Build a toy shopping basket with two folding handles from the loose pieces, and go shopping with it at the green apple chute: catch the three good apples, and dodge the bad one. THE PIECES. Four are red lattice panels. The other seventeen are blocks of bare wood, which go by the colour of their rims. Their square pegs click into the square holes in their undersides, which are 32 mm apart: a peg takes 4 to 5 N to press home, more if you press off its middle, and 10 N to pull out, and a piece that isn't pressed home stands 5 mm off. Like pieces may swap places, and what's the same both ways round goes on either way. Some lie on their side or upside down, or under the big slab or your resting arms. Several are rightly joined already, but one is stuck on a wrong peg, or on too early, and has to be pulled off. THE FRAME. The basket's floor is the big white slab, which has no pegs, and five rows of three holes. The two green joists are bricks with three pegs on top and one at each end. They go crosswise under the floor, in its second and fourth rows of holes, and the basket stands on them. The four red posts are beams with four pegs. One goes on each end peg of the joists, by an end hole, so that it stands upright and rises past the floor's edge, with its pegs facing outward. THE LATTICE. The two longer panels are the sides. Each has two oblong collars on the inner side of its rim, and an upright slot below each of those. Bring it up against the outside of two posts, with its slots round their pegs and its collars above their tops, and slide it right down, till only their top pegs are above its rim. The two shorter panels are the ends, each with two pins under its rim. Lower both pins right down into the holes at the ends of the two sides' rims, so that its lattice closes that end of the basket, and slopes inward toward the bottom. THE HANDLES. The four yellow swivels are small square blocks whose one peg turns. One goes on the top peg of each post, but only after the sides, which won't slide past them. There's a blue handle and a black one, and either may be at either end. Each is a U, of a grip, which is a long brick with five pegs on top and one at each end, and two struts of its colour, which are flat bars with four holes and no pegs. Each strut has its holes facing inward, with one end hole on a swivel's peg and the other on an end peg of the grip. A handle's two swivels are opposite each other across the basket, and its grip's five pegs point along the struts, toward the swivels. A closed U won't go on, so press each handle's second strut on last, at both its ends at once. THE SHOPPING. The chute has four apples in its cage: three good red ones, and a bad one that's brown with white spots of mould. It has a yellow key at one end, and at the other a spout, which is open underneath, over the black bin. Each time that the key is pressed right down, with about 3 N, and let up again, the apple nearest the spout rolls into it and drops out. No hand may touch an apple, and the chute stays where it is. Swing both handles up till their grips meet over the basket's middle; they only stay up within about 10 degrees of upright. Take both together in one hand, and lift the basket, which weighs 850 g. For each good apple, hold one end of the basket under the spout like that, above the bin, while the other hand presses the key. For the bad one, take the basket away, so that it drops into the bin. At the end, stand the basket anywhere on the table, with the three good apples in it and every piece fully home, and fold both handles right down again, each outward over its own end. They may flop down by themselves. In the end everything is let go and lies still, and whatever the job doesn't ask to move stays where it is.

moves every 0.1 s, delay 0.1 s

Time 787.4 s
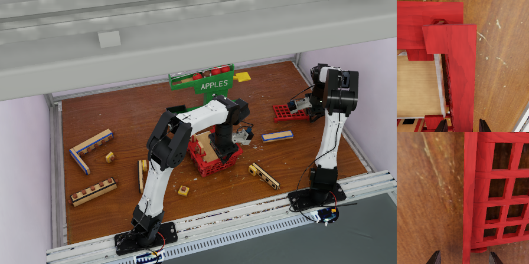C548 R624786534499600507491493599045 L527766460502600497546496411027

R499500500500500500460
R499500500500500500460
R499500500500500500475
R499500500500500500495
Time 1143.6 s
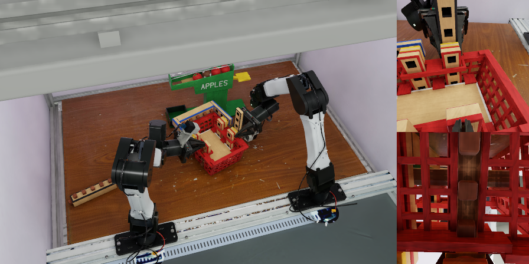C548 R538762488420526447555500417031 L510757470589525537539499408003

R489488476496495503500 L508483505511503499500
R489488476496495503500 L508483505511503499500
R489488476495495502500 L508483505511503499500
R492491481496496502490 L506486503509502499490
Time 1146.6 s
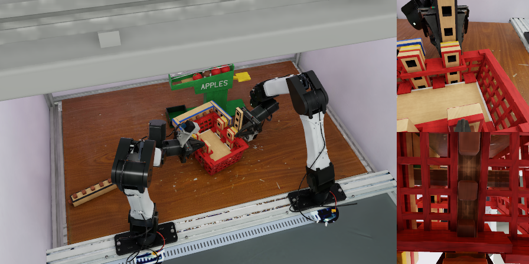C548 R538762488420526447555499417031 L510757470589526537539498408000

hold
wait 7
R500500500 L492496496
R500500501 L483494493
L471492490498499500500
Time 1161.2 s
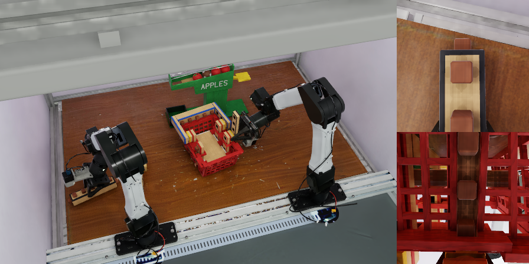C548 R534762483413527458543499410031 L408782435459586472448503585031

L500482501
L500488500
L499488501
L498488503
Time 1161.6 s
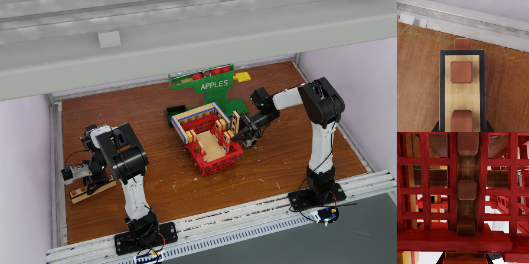C548 R534762483413527458543498410031 L408779435459586471448504585031

L498488503
L498488503
L497488504
L497488504503500502490
L497488504503500502490
L497488504503500502490
L497488504503500502490
L497488504503500502490
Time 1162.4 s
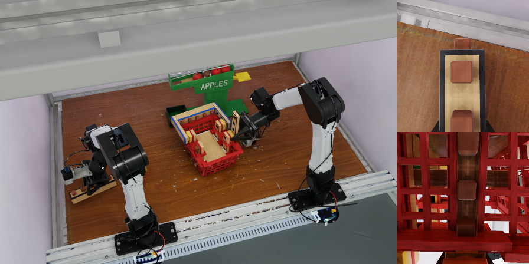C548 R534762483413527458543498410031 L408779434459586471448504585031

L498490503
L499494502
hold
hold
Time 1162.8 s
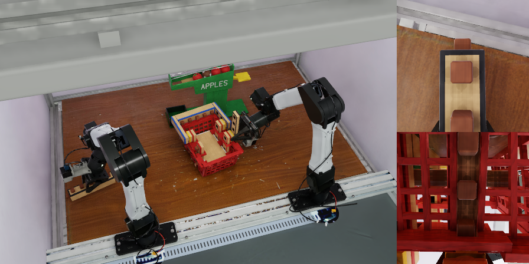C548 R534762483413527458543498410031 L408776435458586473448501585031

hold
hold
R500500500500500501527
R500500500500500501527
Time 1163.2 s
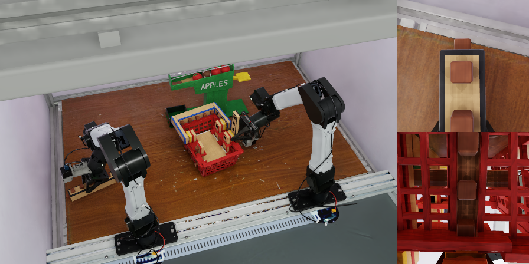C548 R534762483413527458543499410035 L408776435458586473448501585031

R500500500500500500518
hold
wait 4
R509498503
R516495507
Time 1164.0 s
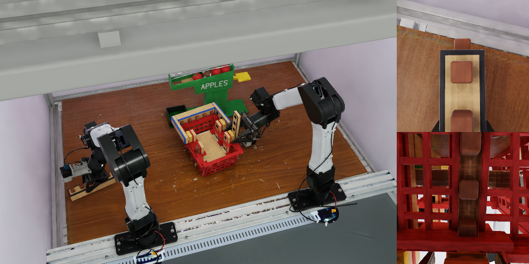C548 R534762483413527458543499410056 L408776435458586473448501585031

R527490514
R535487517
R531489509
R520481501503494499500
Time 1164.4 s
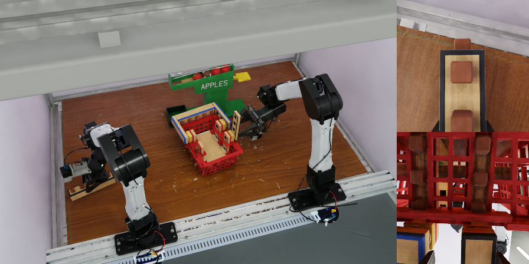C548 R542760491412528461541501409056 L408776435458586473448501585031

R509471499508490497500
R499469500514486496531
R495474499516485494531
R494486492515484492517
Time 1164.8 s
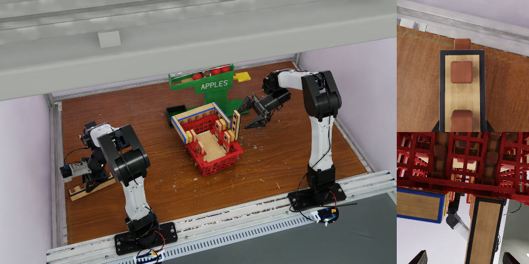C548 R544751495416534458548512413079 L408776435458586473448501585031

R494493491514483490500
R495498493515484490500
R496500496516484490500
R497503496516483490500
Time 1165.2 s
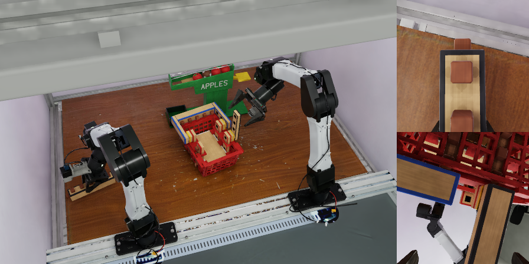C548 R541747494426548453562523425087 L408776435458586473448501585031

R497505497516483490500
R497507498517483491500
R498507497517482491500
R498507499518482491500
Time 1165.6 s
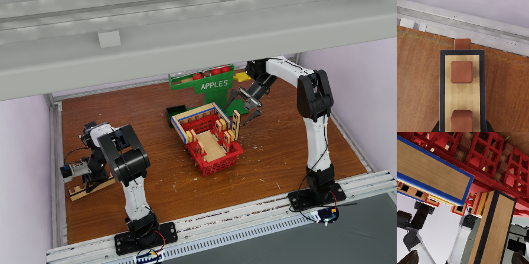C548 R538747495438562453575529440087 L408776435458586473448501585031

R498508501518482491500
R498509501518482491500
R498510502518482491500
R498510503518481491500
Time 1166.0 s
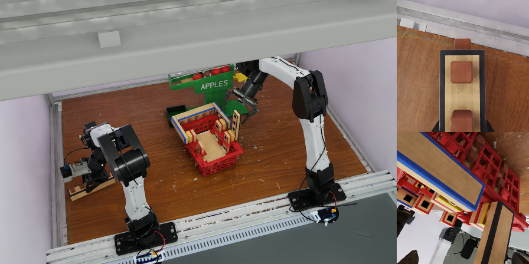C548 R536748495450575456585533460087 L408776435458586473448501585031

R499509504518481491500
R499509506518481491500
R499509506518481490500
R498509506518481490500
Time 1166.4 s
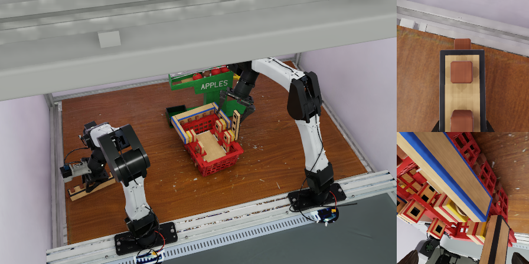C548 R534750496463585463593532481087 L408776435458586473448501585031

R498510506518480490500
R499509507518480490500
R499509508518480490500
R499508509518480489500
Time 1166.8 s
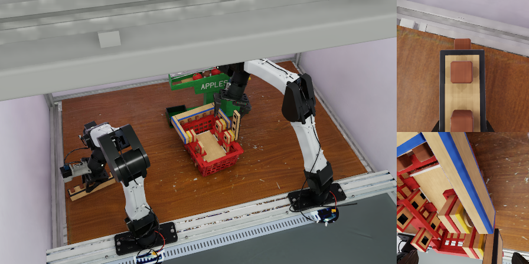C548 R532751497476593473597525504087 L408776435458586473448501585031

R498508509518480489500
R499507508517481489500
R500507508516481489500
R501506508514483490500
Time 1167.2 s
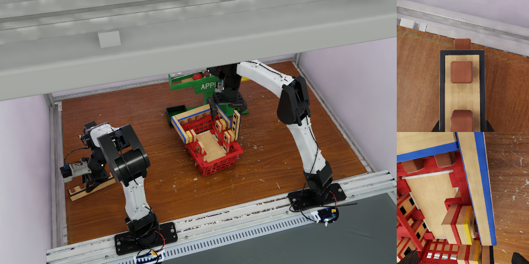C548 R530753498489598485596515525087 L408776435458586473448501585031

R501505508512485491500
R502504506510488492500
R502503506509490493500
R501503505506493495500
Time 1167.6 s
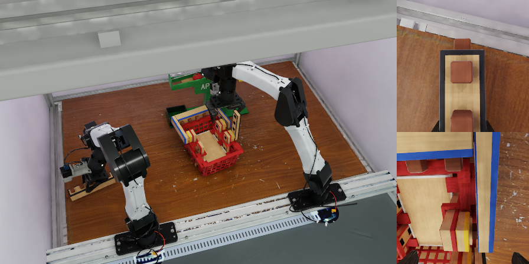C548 R529754499497600494592505538087 L408776435458586473448501585031

R501502504504495496500
R501502504503497497500
R500502503502497498500
R500502503502498498500
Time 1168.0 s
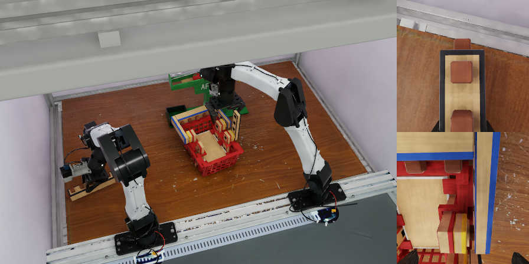C548 R530754500500600497591502541087 L408776435458586473448501585031

R500502502502498498500
R500502502502498498500
R500502502501498498500
R500502501501498498500
R500502501501498498500
R500501502501498498500
R500501502501498498500
R499501502502498498500
R499502502502498498500
R500502502502498499500
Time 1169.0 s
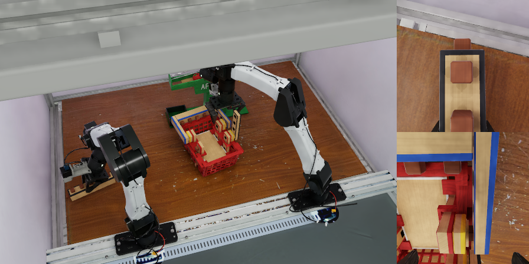C548 R530754500500600498591501541087 L408776435458586473448501585031

R500502501
R500502501501498498500
R500502501501498498500
R500502501501498498500
hold
R500501501
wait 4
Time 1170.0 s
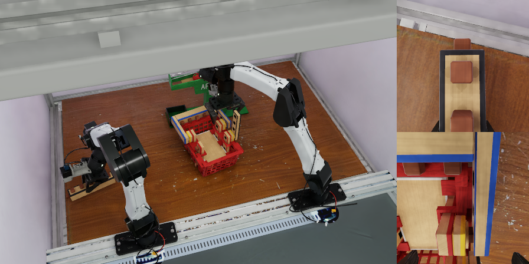C548 R530754500501600498591500542087 L408776435458586473448501585031

hold
hold
hold
hold
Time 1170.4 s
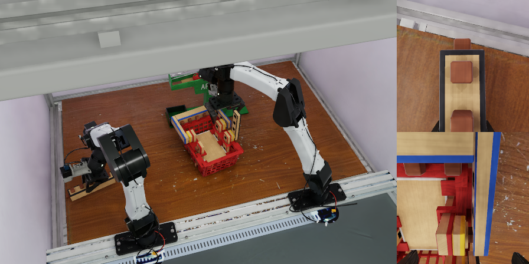C548 R530754500502600499590499543087 L408776435458586473448501585031

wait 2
R498505500
R497510500501499500500
R498515499
R499519499
R499515500
R498507502502500503500
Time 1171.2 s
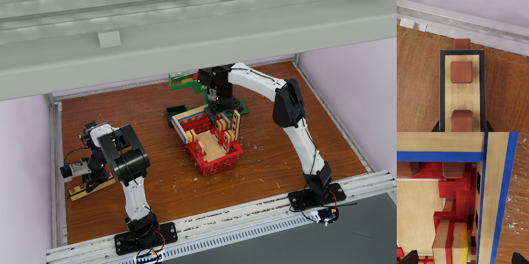C548 R530759499504600498590497544087 L408776435458586473448501585031

R497504503503500503500
R498503502502500503500
R499502501502500503500
R500503500502500502500
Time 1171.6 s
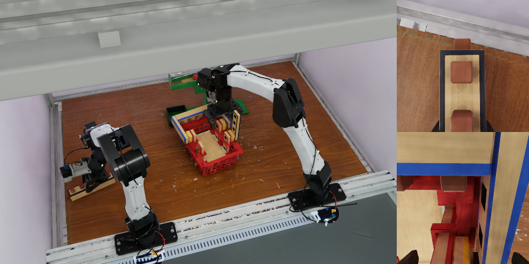C548 R529763500504600498590497544087 L408776435458586473448501585031

R500502500502500502500
R500498500502500503500
R500495500502500503500
R500494500502501503500
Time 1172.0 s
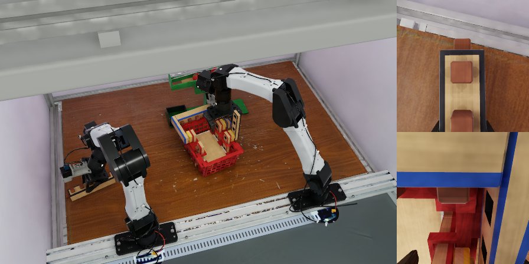C548 R529766500504600498590497544087 L408776435458586473448501585031

R500492500502501503500
R501492500502501503500
R501492499502501503500
R501492499
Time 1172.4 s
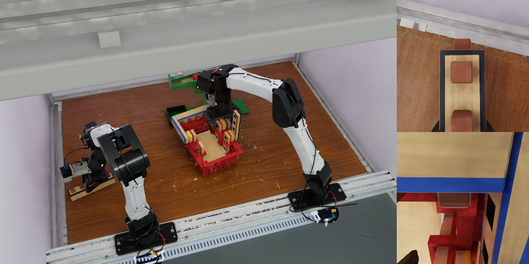C548 R529766500504600498590497544087 L408776435458586473448501585031

R501491499502501502500
R501490499502501503500
R501490499502501503500
R501490499502501503500
R501490499502501503500
R501490499502501503500
